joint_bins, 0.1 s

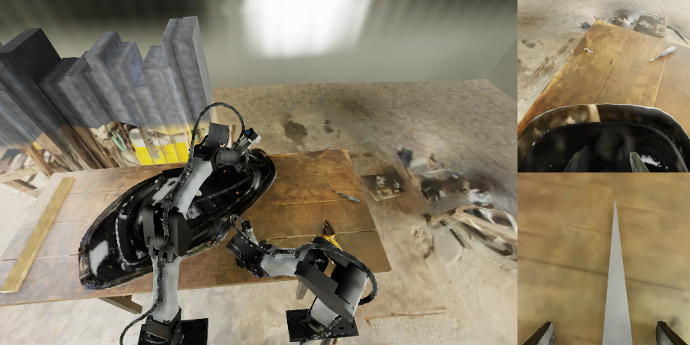R joints 50 90 35 -6 21 34, 251 -22 14, 57 12 -81, 20 -98 0, 75. L joints -21 127 124 -40 37 29, 505 -68 230, 33 -77 -55, -92 -40 1, 35. Camera -106 -53 892, 63 -3 -77, -8 -100 -3

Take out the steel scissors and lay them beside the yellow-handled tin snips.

128 128 128 127 128 128 88 128 128 128 128 128 128 0
